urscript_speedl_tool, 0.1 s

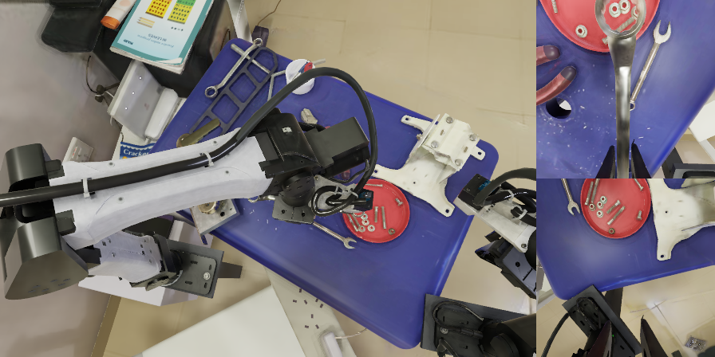R 268 500 44, -17 97 15, 71 2 70, 23. L 1 570 133, 8 100 -1, -17 0 -99, 12. Camera 664, -10 95 30, 99 10 0

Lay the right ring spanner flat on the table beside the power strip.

speedl(in_tool([-0.029, 0.020, -0.025, 0.02, 0.01, 0.05]), a=5) # right
rq_move(188) # right
speedl(in_tool([0.036, 0.129, 0.050, -0.04, -0.02, 0.42]), a=5) # left
rq_move(255) # left
